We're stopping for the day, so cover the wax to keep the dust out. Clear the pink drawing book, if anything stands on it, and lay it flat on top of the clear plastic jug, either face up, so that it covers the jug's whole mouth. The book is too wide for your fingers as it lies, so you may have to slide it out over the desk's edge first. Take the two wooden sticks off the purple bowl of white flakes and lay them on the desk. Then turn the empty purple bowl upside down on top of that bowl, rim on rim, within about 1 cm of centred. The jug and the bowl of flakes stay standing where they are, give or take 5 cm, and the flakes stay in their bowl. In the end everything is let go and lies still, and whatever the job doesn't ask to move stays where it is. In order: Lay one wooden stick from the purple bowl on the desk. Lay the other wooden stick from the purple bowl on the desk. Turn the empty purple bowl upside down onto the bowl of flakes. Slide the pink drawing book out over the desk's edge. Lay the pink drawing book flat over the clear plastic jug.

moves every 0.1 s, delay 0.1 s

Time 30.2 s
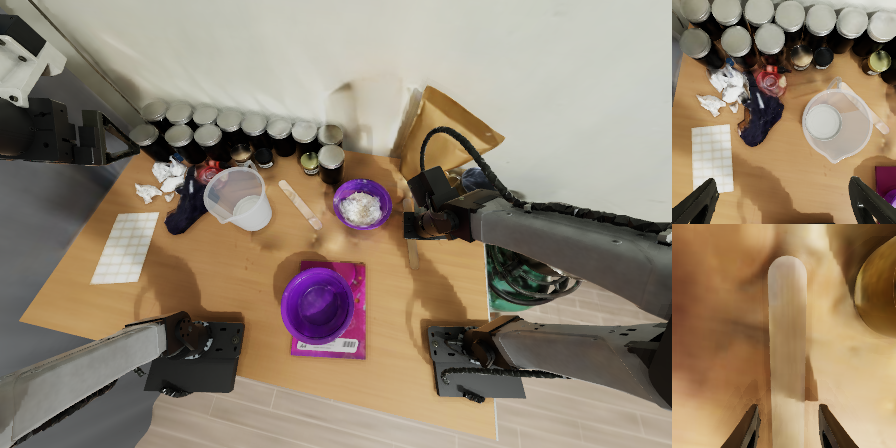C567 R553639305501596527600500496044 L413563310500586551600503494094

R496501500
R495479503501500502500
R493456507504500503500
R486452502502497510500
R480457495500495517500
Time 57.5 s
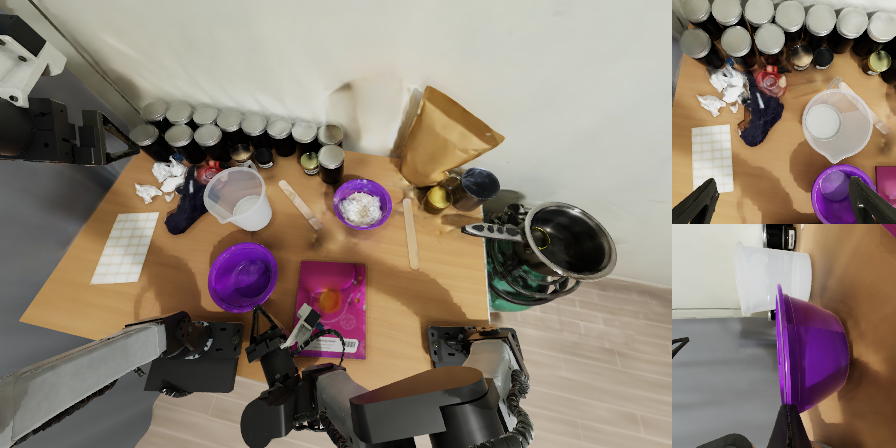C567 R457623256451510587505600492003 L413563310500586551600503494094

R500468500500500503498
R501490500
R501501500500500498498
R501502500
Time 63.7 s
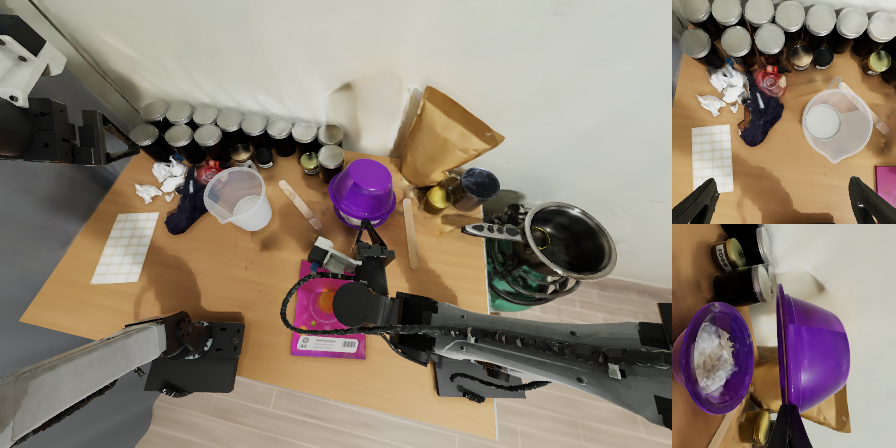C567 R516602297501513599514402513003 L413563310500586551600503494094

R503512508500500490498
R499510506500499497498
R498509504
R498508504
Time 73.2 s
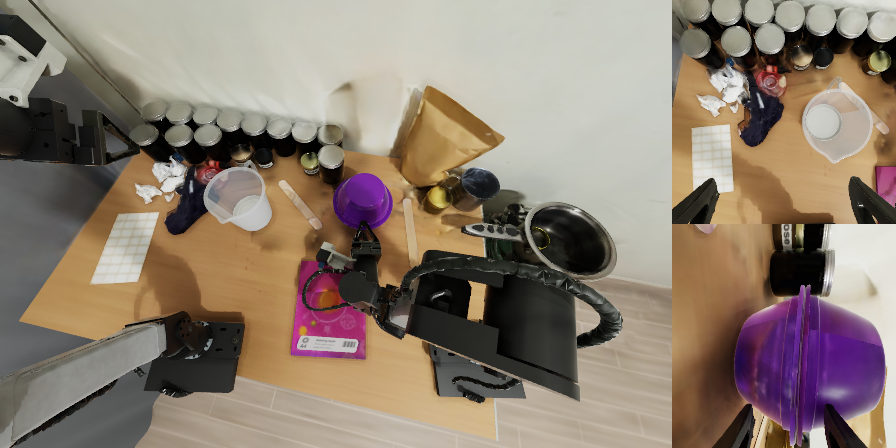C567 R518628303502515599500401515051 L413563310500586551600503494093

R500476476502503504500
R511481486500505506500
R521485493498507507500
R525486498498507508500 L513506497498500500500
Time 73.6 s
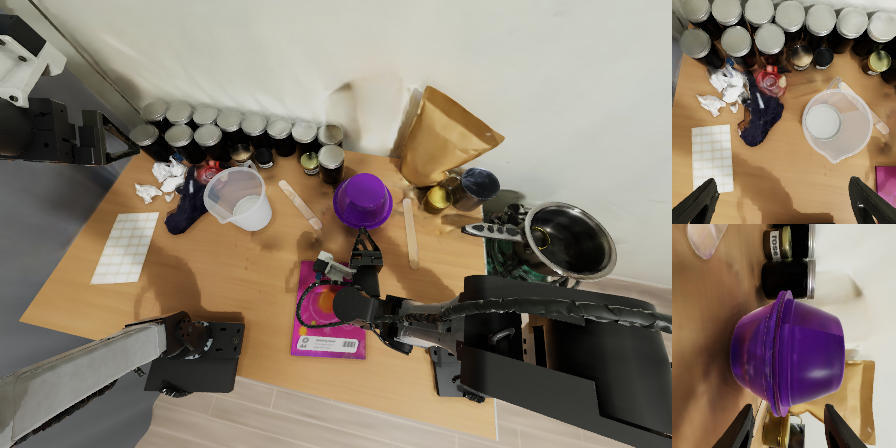C567 R517622296500516599505401516051 L413563310500586551600503494093

R524486499498507508500 L526513493496500500500
R521488500498506507500 L534518490494499500500
R520488502497506507500 L532522491493497500500
R519488502497506508500 L528523494492494500500
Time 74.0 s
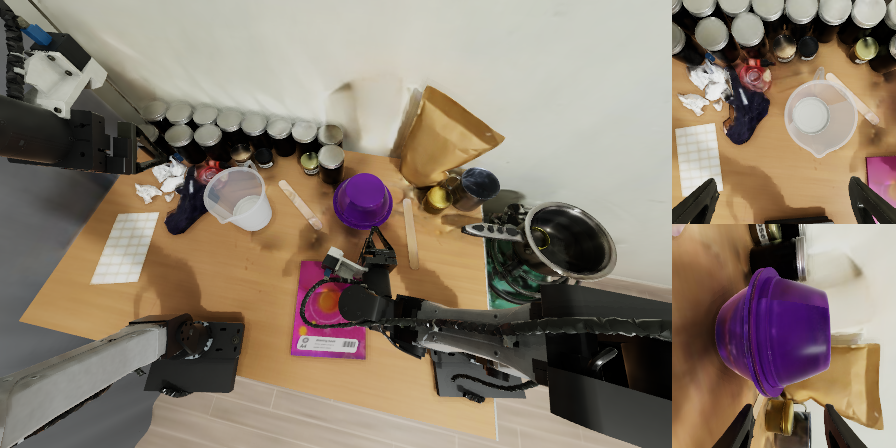C567 R522618296504519598514403518051 L423567309504589546599502489093

R518488503497505508500 L527527497491494500500
R513492502498504506500 L518521499493493500500
R512489503497504507500 L519523500493493501500
R512486504497504508500 L523523499494494501500
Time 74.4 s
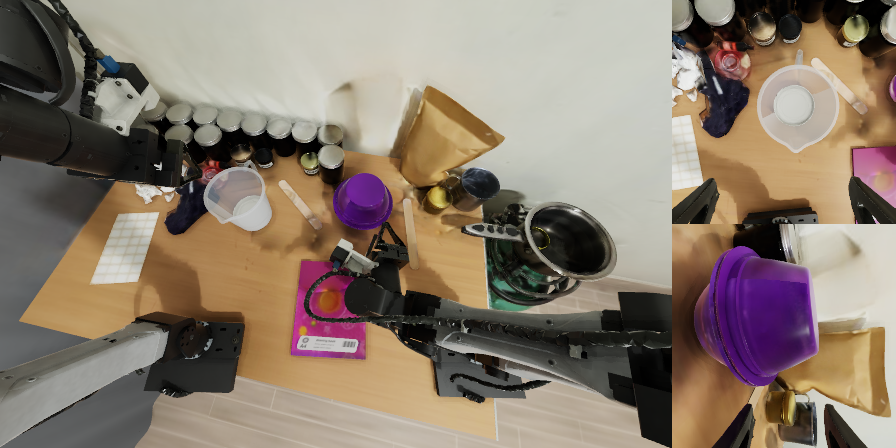C567 R527615297507522597522405520051 L433573307504592539599500489093

R512480506497505510500 L530526497494495501500
R512478507497505512500 L532528496493495501493
R513479507496505512500 L531528496493494501493
R515480507495505511500 L531528496492494501500
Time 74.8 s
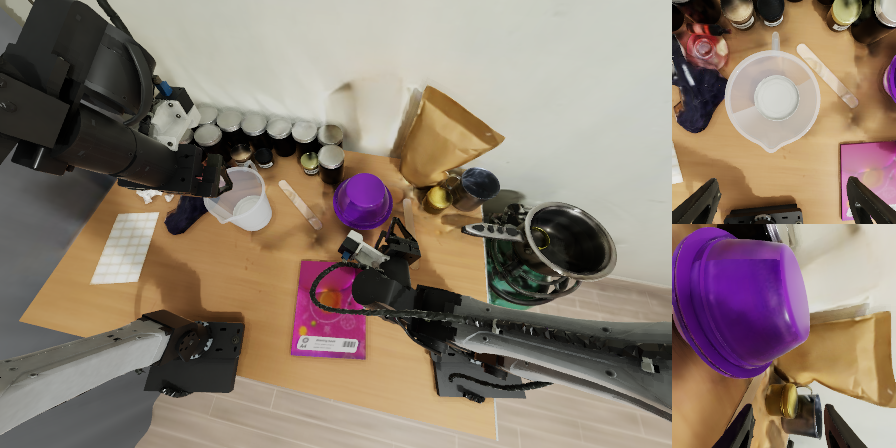C567 R532612298510526596531408522051 L444581305504595532599500488089

R516479507495506511500 L531528494492494501500
R516478507495506512500 L532528493492494501500
R517478506495506512500 L532528491492494501500
R512483504496504509500 L520521494495495501500
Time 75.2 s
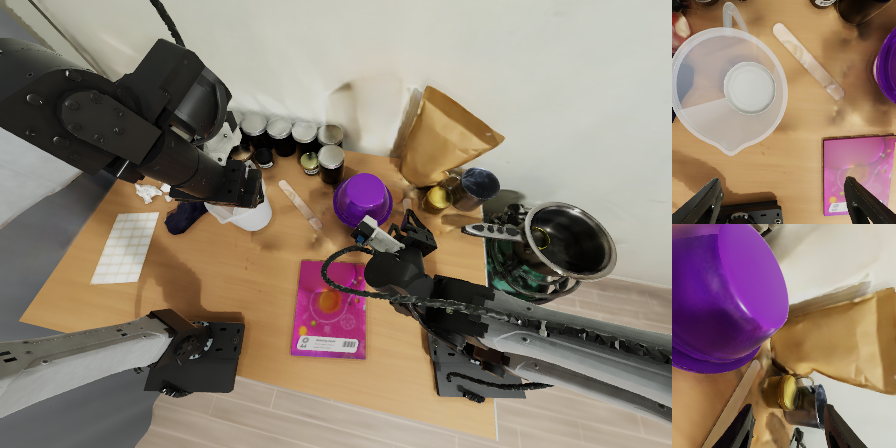C567 R538607301513533594543413524051 L456589302504597524599499488087

R512482504495504509500 L520521494494495502493
R514480505495505510500 L524523492494495502493
R519475507494507513500 L531528489492496502500
R513477504497505511500 L523521492494496501500
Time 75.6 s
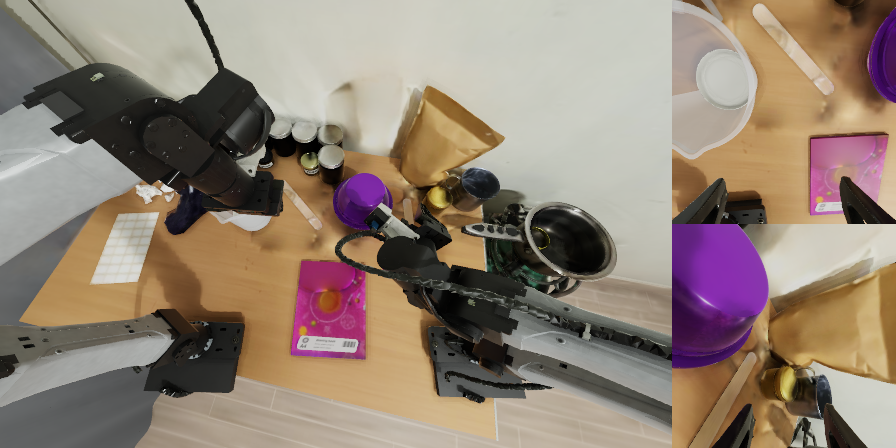C567 R544604302516539591551418526051 L465595300503598518599499489081

R514478503496504510500 L522520492494496500500
R516479503494505510500 L526519492494496500500
R521474505494507513500 L533523490493497500500
R521470504494507515500 L537527488493497500495
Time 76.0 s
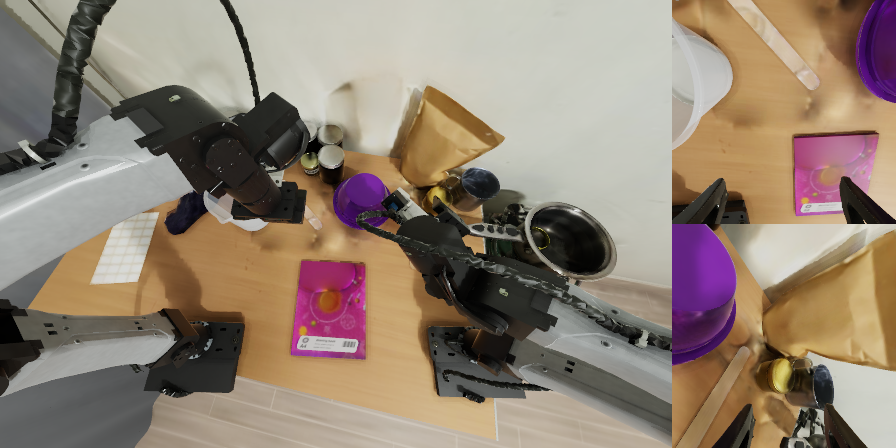C567 R550599304519546587561425527051 L473601297503599513599498490081

R521472502494506514500 L537526489494497499495
R520473501493506514500 L536524489494496498500
R512480499495503510500 L525516493496496498500
R513480499494504511500 L518522493496496499500
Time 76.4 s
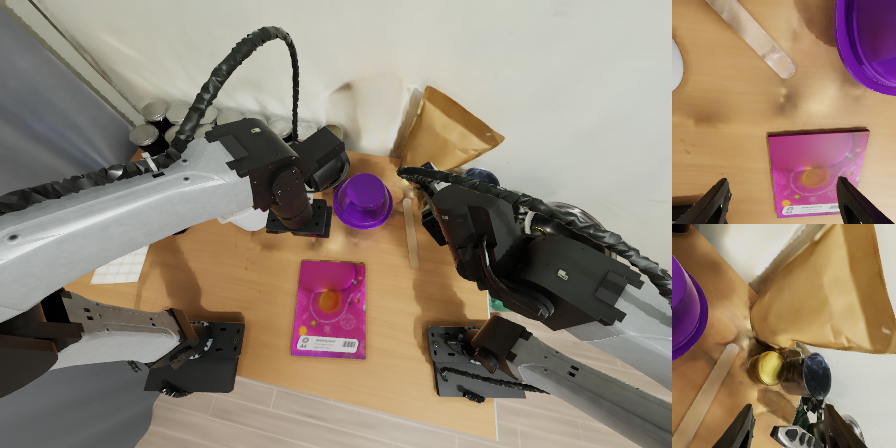C567 R557592306520554582573436524051 L485610293503600506599498490077

R517478499493505512500 L514528492496497500500
R520474501494506512500 L511534490495498502500
R521471501493507514500 L502530490494498504500
R523474499489508516500 L495518493495498505500
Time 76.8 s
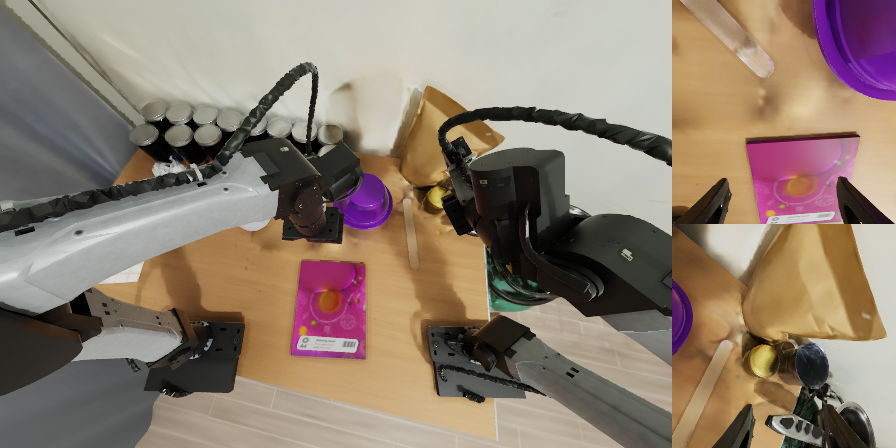C567 R564587307520562576581446522051 L490617292505600504599495491076

R527472499488509518500 L493508495497498504500
R527470497488509519500 L493505495497498503500
R525471494488508520500 L493505495497498503500
R523472492488507520500 L493506495497498504500
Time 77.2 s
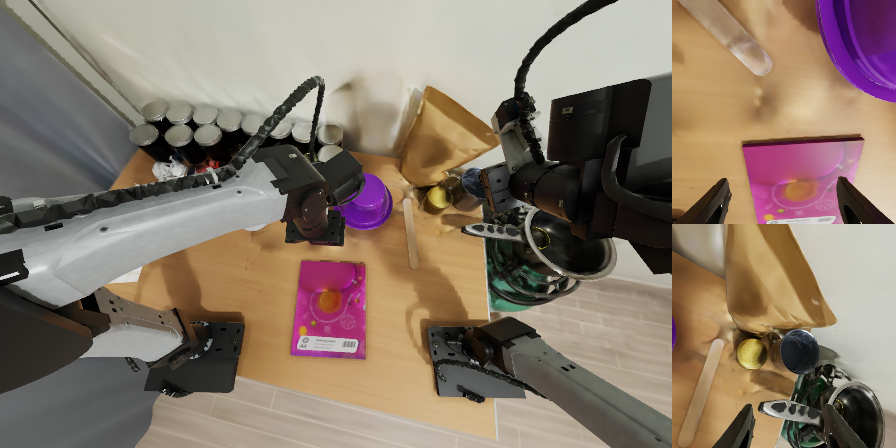C567 R575578310520572566592463513051 L490619291505600503600496491076

R521474491489506520500 L493505495497499504500
R517477490490505519500 L493505495497499504500
R510482490492502515500 L493505495497499504500
R506485491493501513500 L493505495497499504500
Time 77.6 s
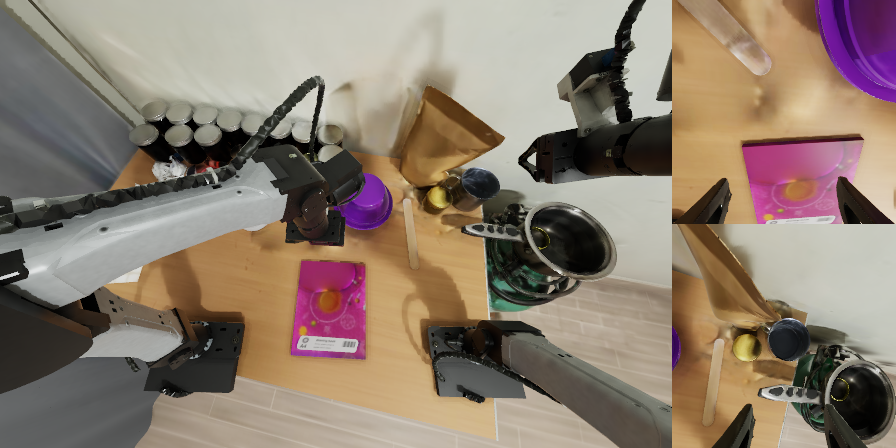C567 R586570310514581557598482502051 L491619291505600503600496491076

R504486491495500511500 L493505495497499504500
R504485492496500510500 L493505495497499504500
R503486493498499508500 L494505496498499503500
R501487493498499506500 L496503497
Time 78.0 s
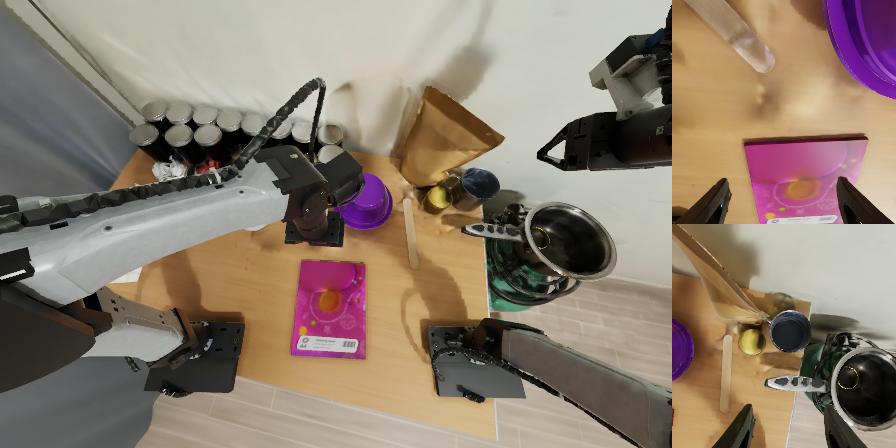C567 R590568309507586551600494498051 L490619291503600501600497492076

R501488494499499505500 L497502498
R500488495499498504500 L497501499
R498493495499498503500 L497501499
R495497495499497501500 L498501498
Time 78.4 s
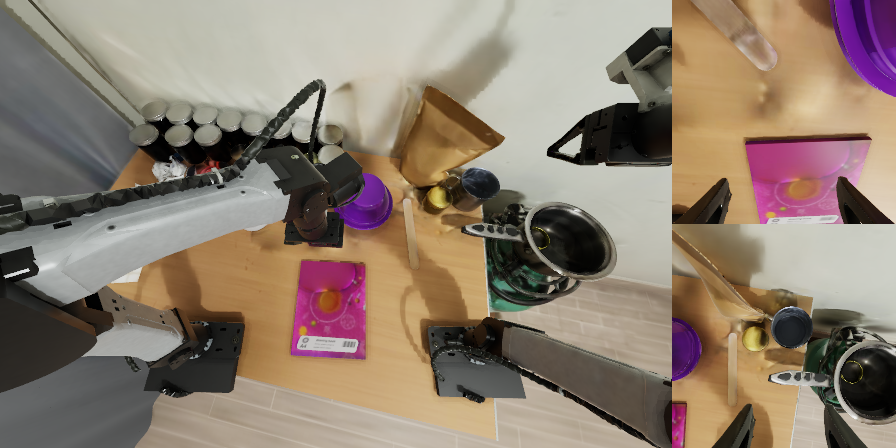C567 R592566309503588548600499495051 L489620290502600501600498492076

R494498495 L498501499
R495497496 L498501499
R496497496 L498501499
R496497496 L498501499
R496497496 L498501499
R496497496 L498501499
R496497496 L498501499
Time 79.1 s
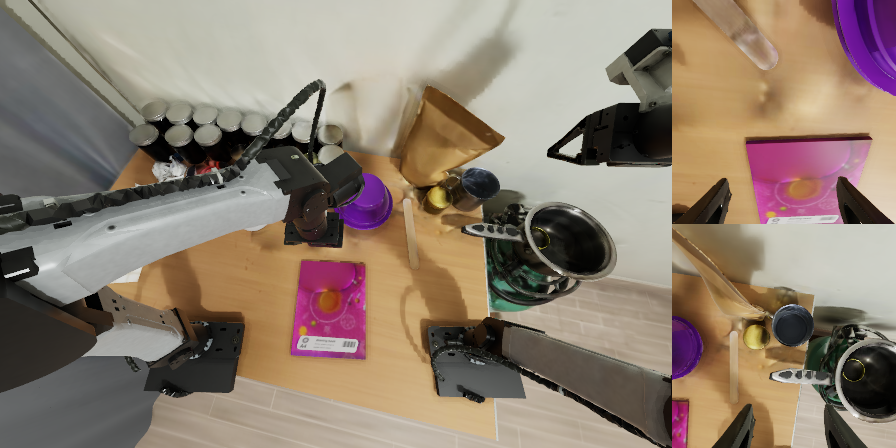C567 R592566308502588547600500495051 L489620290502600501600498492076

R497497496
R497497496
R497497497
R498497497
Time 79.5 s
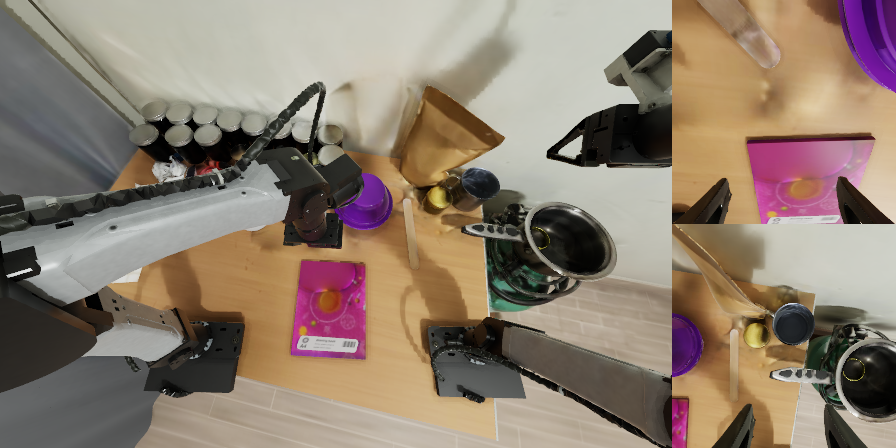C567 R592566308502588547600500496051 L489620290501600500600499492076

R498497498
R498497498
R498497498
R498497498
R498497498
R498497498
R498498499
hold
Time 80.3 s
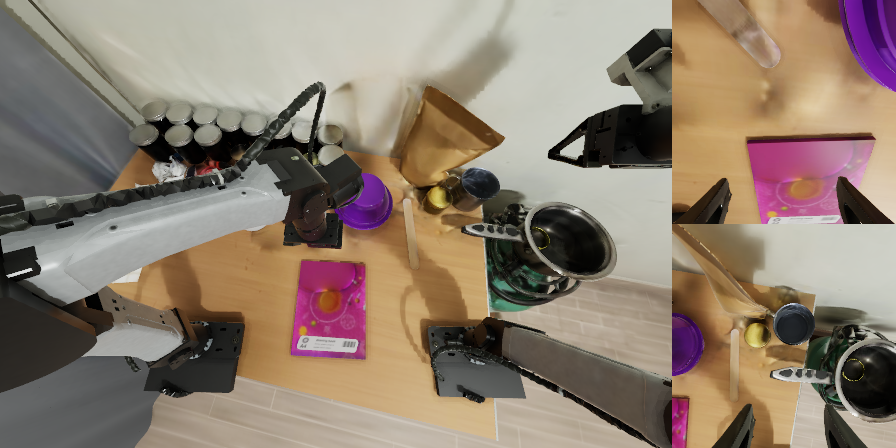C567 R591566307502588548600500497051 L489620290501600500600499492076

hold
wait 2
L500513501501499499500
L500526502502498498500
L500537502502498498500
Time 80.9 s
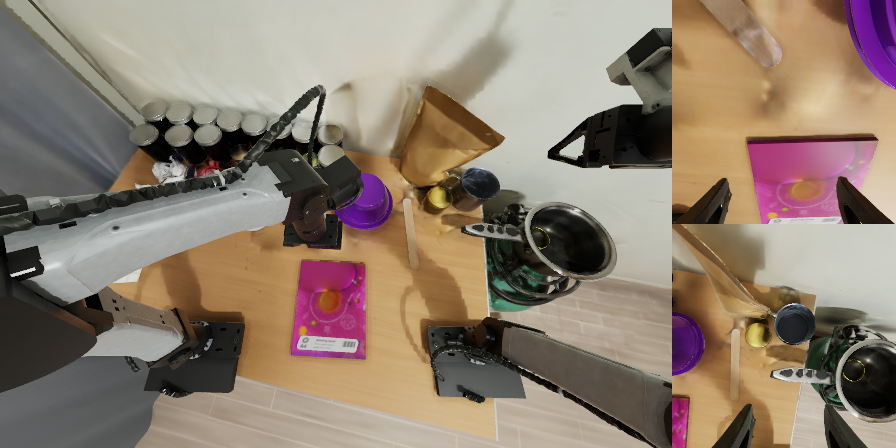C567 R591566307502588548600500497051 L488622289501600500600499493076

L503538504503498497500
L507534508503498496500
L509532509503499496500
L509526509503499497500
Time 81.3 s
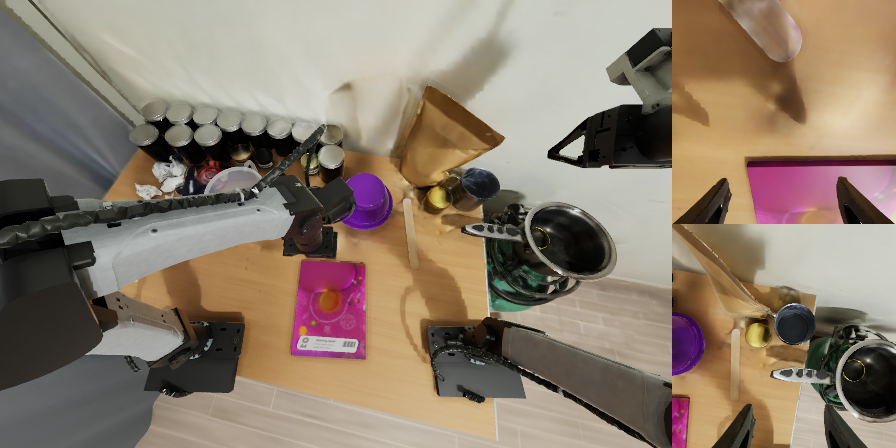C567 R591566307502588548600500497051 L486633288500600499600500494076

L508521508503499497500
L505518506501500498500
L502517503500501500500
L504511498
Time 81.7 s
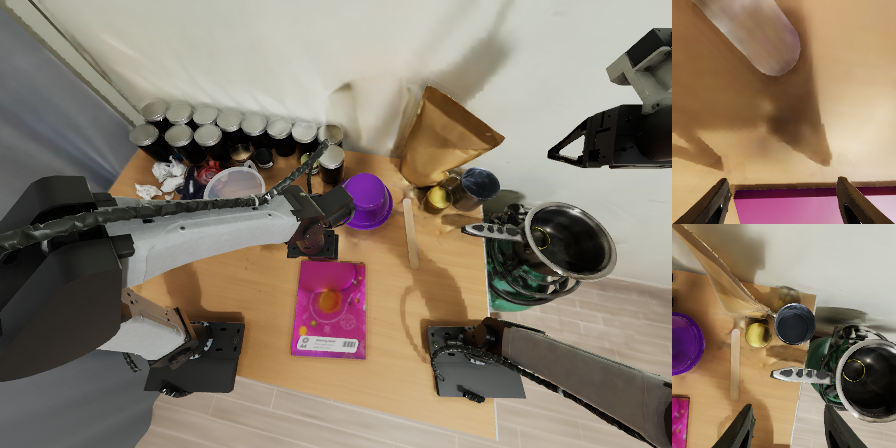C567 R591566307502588548600500497051 L487639288502600500600498494076

L508505494
L511501490
L514501486
L516501482
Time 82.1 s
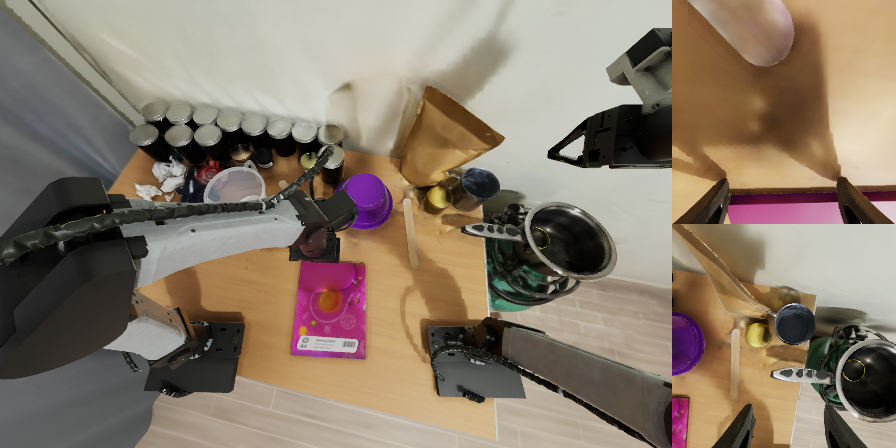C567 R591566307502588548600500497051 L488641286501600500600499494076

L517501479
L519501474
L520501471
L519501470
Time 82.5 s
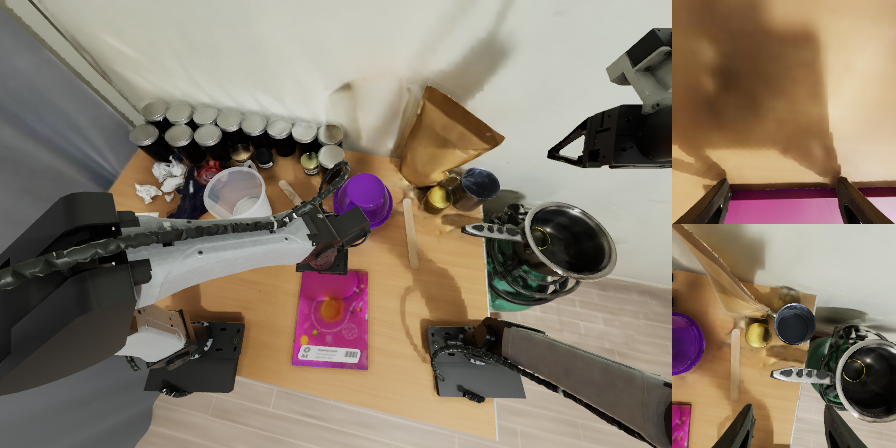C567 R591566307502588548600500497051 L493641279500600501600500492076

L518501470498498498500
L517501469498497498500
L516501468498497498500
L515501466498497499500
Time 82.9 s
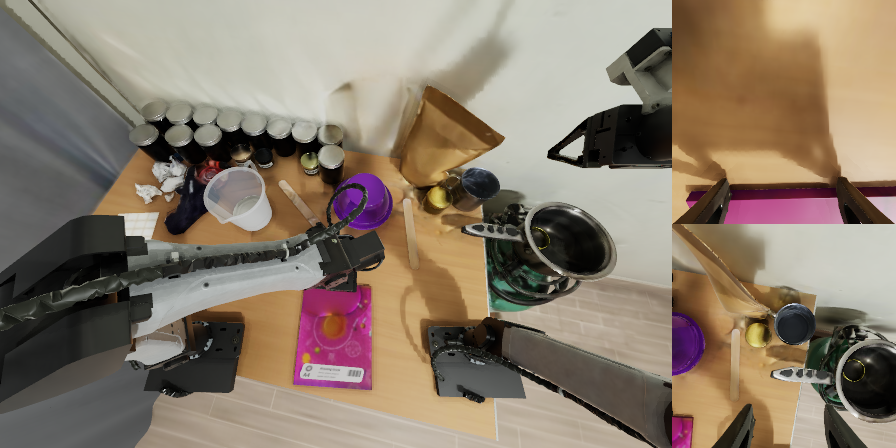C567 R591566307502588548600500497051 L497641270501600502600500492076

L514501465498498499500
L512501466498498499500
L510501468497498499500
L508501473497497499500
